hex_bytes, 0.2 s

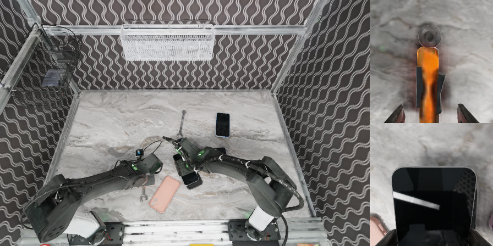R 22 894 363, -25 93 28, 90 11 43, 71. L -160 906 313, -6 94 34, 99 1 15, 55. Camera 935, 2 83 55, 100 -2 0

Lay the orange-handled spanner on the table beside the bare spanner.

8008038058008008006017F880080780080080069E
